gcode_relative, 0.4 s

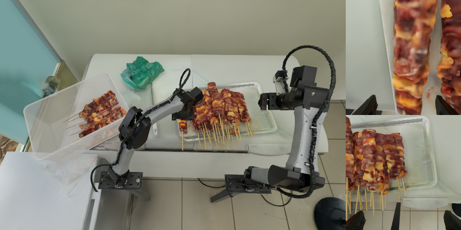R 272 -350 306, 47 -1 -88, 2 -100 2, 93. L 316 9 73, 18 1 -98, 3 -100 -1, 70. Camera -151 34 973, 47 3 -88, 3 -100 -2

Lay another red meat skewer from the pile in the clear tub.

T2 G91 G1 X2.1 Y0.6 Z-14.3 A0.1 B-0.1 C-0.6 S70.3
